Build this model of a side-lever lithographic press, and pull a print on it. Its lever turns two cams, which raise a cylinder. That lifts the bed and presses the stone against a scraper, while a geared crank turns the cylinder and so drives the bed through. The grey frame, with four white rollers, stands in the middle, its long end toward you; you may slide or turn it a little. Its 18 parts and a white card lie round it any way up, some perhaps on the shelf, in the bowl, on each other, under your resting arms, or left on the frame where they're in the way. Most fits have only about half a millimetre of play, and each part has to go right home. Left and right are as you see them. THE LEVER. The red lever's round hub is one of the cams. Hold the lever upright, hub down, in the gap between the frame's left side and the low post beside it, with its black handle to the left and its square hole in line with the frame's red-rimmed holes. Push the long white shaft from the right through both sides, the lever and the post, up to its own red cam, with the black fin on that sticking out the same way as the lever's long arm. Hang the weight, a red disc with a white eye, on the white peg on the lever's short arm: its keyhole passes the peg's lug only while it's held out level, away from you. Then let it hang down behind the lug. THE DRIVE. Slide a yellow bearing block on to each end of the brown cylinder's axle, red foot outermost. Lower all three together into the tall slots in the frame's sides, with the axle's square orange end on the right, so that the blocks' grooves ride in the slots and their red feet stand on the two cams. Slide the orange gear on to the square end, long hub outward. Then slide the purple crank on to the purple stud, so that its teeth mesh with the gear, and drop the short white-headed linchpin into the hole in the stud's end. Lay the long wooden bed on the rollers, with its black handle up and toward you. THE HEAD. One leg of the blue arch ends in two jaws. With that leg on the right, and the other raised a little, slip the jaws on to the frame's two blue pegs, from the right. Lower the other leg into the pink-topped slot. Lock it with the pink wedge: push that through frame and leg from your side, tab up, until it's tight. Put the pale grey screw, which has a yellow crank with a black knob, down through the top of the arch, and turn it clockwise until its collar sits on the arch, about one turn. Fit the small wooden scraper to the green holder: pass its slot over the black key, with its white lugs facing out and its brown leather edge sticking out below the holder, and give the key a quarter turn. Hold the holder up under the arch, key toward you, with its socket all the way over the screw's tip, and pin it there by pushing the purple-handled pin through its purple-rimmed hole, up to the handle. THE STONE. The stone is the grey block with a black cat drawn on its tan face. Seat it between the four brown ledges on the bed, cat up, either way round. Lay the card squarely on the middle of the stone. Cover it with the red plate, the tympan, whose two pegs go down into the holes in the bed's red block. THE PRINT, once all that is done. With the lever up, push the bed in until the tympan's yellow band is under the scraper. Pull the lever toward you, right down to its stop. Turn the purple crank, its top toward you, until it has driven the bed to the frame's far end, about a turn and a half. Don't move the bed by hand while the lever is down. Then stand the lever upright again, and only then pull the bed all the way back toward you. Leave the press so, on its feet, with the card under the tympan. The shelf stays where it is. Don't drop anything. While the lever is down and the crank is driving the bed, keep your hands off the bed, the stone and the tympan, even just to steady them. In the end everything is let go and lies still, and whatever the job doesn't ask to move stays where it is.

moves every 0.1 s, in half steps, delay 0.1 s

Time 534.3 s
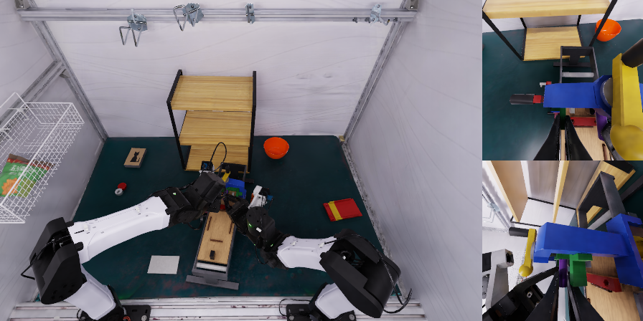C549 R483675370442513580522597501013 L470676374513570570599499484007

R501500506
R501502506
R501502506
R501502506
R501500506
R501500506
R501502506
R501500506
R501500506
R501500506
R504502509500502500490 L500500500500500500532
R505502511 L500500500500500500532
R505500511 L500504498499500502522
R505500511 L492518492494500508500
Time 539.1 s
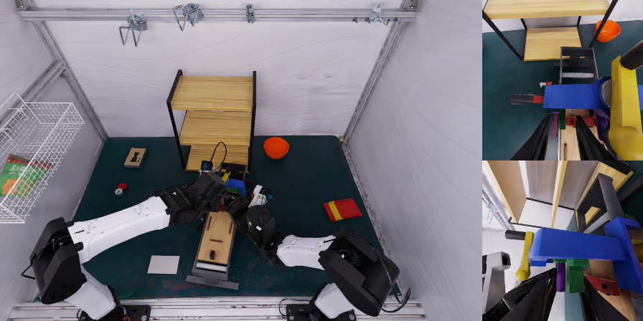C549 R483676371442514580523597500043 L470676372512571570599499484038

L484452450500500502500
R503500493 L484456467
R503500485500498500500 L484474477500500500500
R503500487 L469494483489504507500
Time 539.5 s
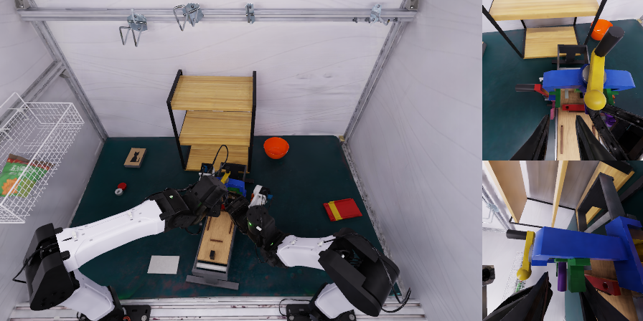C549 R483675370441513580522598501043 L470671367514571569598498483038

R504504491 L454504480480510511500
R503508497 L431500471467518508500
R503512497 L412496465458526506500
R512514483497500495500 L389484458451536493500
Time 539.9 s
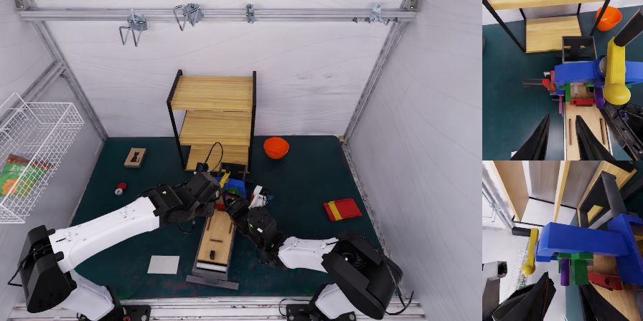C549 R483674369441512580522598501043 L462671366513579560598499480038

R521514468496498491500 L379480451448544481500
R525514459494496485500 L369476451457546467500
R525520459494496477500 L372472452471548456500
R515532468492492465460 L383476456487542452500
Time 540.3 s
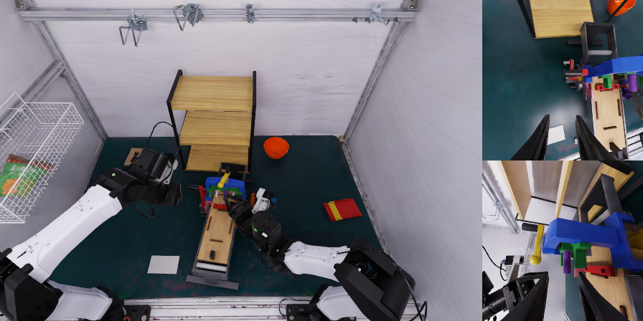C549 R486671364440511579523597503043 L435666367528585544595481476038

R510544473489490455460 L398484459499536451500
R506546474489486443478 L426496464505528462500
R499538471489482437500 L445498474509520469500
R496524464491472426500 L465512506513512487516
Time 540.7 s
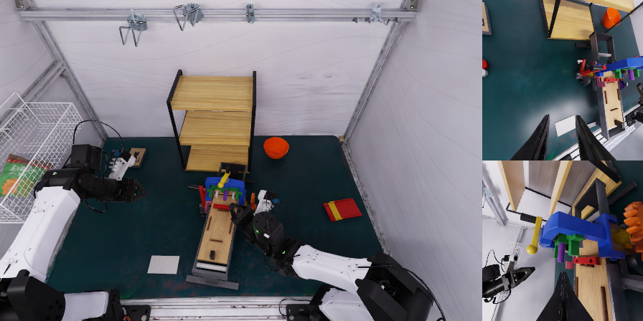C549 R487673360440527576545589504000 L412664367544578545590465473041

R498528457490464416500 L469528536513504501516
R500530449490454404500 L462554565511498512508
R502534440490446396500 L446572585510494516500
R503538434490438396500 L439578582509492519500
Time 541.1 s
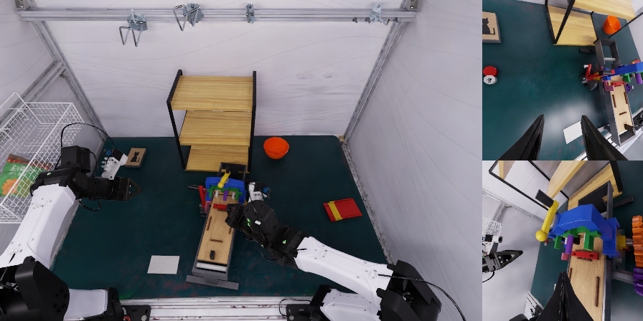C549 R484668356441546567570569515000 L407670375541578548591468473053

R507546433487434394500 L438574574509490519500
R511556432483430395500 L443564561510492518500
R512554431482428399500 L445558554510492518500
R514550431481424404500 L444556548509492519500
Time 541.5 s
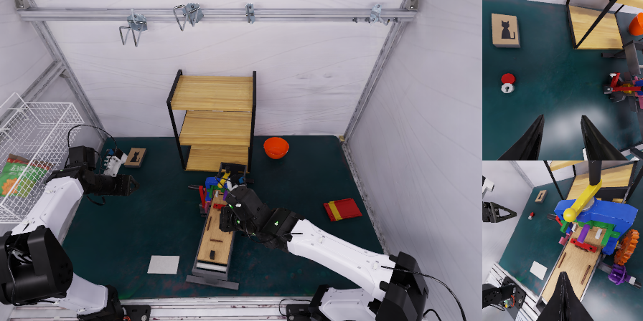C549 R480668349451574546585529544000 L397682387530580553595478479053

R516548428478420409500 L443556546509492519500
R518548430475416413500 L442556542507492519500
R520546429472416416500 L440556541507492519500
R518548430469414421500 L435554540507492521500
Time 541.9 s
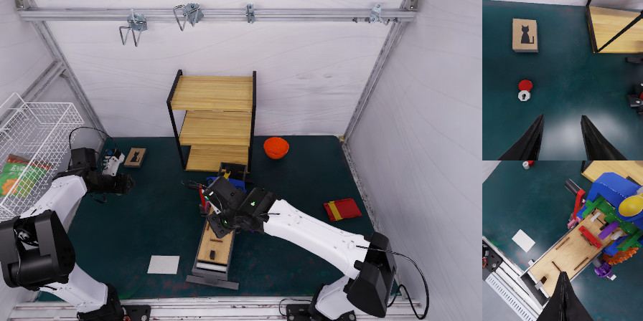C549 R477670344466590529571504570000 L389689394521580556598486484053

R516550430468414425500 L431554539507492521500
R517552434466424434500 L424554536507490523500
R517550441466432442500 L420556535507490523500
R515542451469448454500 L430548527505492519500
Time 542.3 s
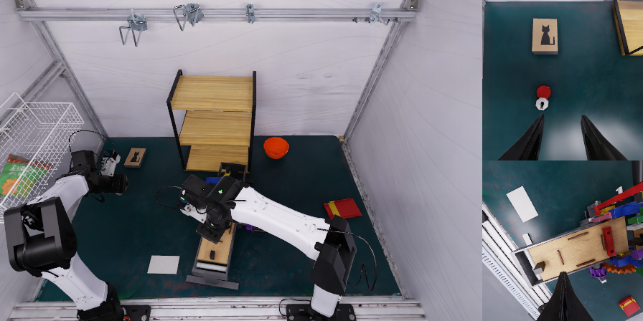C549 R474676338487598511538495592000 L378698400509580559599496490053

R512534462473462465500 L441542520504494516500
R517532469480478476500 L468534514502498510500
R520532473483492481500 L489528513501502506500
R523528476484498485500 L500518508
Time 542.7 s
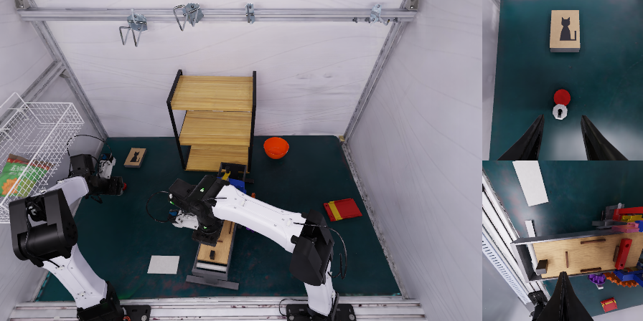C549 R472679336495600505524496597000 L371704403502581559600502494053

R523526476484500485500 L503510503
R522524478485500487500 L502504501
R518520479487502489500 L502504500
R520520479487502489500 L504504499
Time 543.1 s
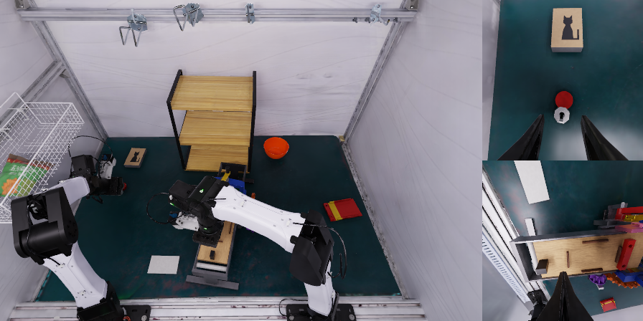C549 R472680336496600505523496597000 L371705403502581559600502494053

R518518481487502489500 L504504499
R516516482487502489500 L503504497
R513514487489502490500 L503504497
R510510491492502494500 L503506497
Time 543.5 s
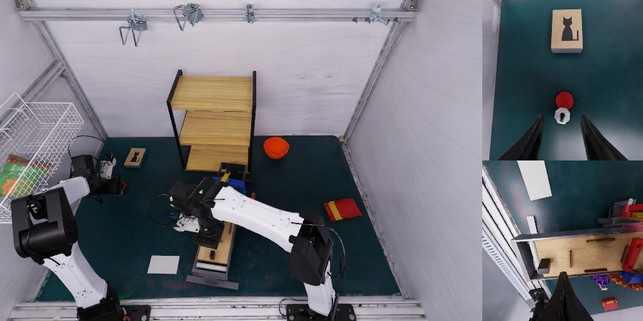C549 R474682334499600500523500597000 L371705404501580560600503493053

R507502496 L503506497
R504498499 L503506497
L503506497
L503504497
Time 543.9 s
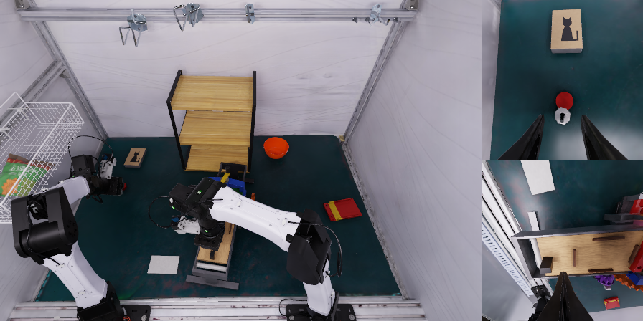C549 R474683333500600498523501597000 L371705404501580560600503493053

L503504497
L503504497
L503504497
hold
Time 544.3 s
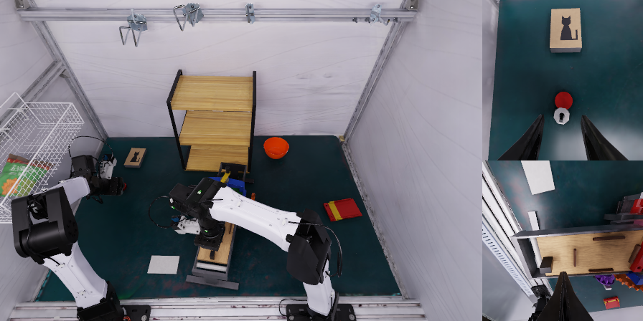C549 R474683333500600498523502597000 L371705403502581559600503492053

hold
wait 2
R494512501503500503500 L501514506495498497500
R490526502506502507500 L503528514492498494500
R494530493505502505500 L503536522492498492500
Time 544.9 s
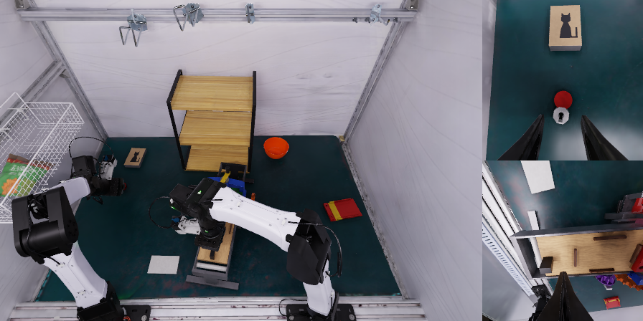C549 R475685332502600498524502597000 L371708403503582557600502493053

R493520487506502507500 L503530532494498493500
R487498480506500509500 L502520534
R488486476507500511500 L504520534
R488482476506500509500 L502508526
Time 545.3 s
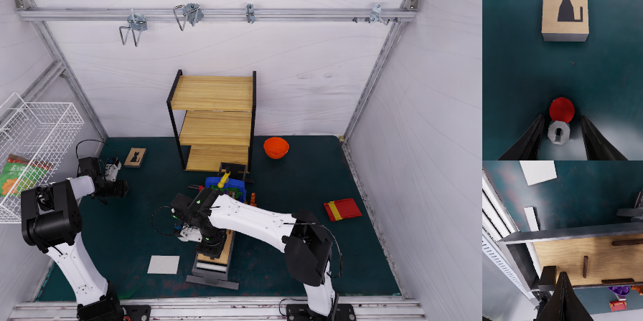C549 R475690329502600497524502597000 L372715407505584555600499493053

R492484475506500507500 L502504518
R490486476504500507500 L502504508
R492488475503500505500 L501504504
R492488475503500505500 L500504502
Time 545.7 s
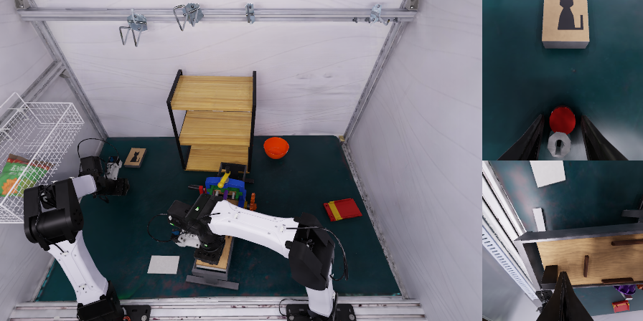C549 R475690325502600498524502597000 L372715409505583556600499493053

R492486473503498505500 L502504501
R493486481503498505500 L502504500
R495486489504498507500 L501504498
R497486495504500507500 L501504496
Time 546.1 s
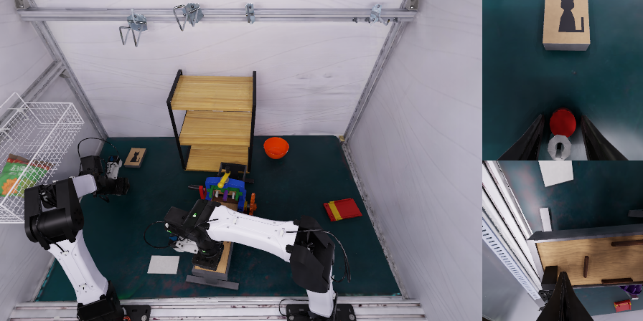C549 R474689323502600498524501597000 L372715409505583556600499493053

R497486495503500505500 L503504495
R497488495503498505500 L503504495
R497488495503498505500 L501504496
R497488497 L501504496
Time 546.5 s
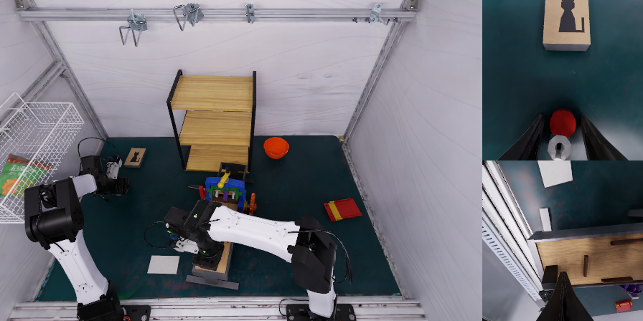C549 R474689322501600499524501597000 L372715409505583556600499493053

R497492497 L501504496
L501504496
L501504496
L501504496
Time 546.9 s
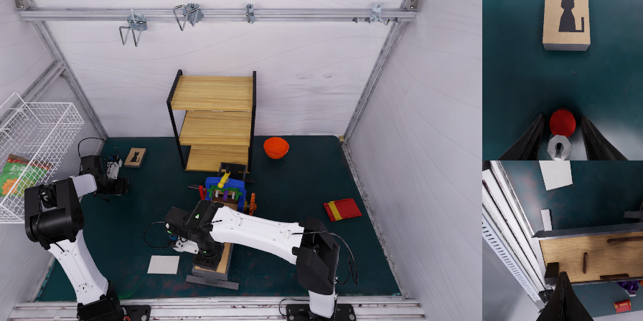C549 R474688322499600500524500597000 L372715409505583556600499493053

L501504496
L501504496
R506490507499500496500 L501504498498500500460
R514480515499500494500 L502504500500500498460
R509466519500500498500 L504504499500500498466
R501458520 L504504499500500498467
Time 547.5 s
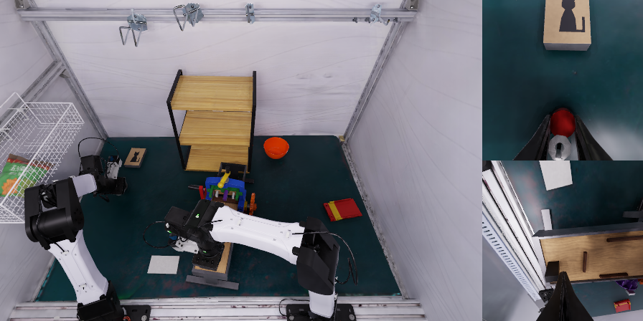C549 R474686322499600500524500597000 L371715409504583556600499494033

R500470518 L504504499500500498467
R506486515 L504504499500500498467
R511502512499500494500 L504504499
R509506512499500494500 L504504499
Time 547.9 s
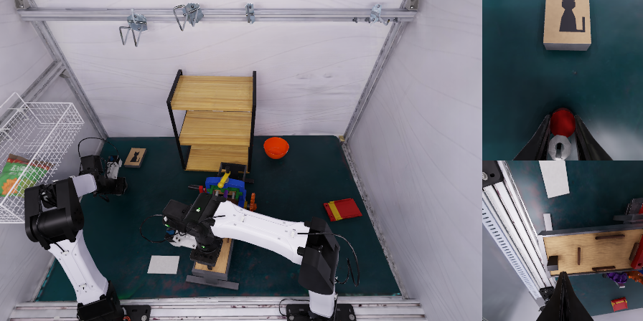C549 R473681323497600501524500597000 L371715409504583556600499494033

R507506513 L504504499
R507506513 L504504499
R507506511 L504504499
R501506506 L504504499
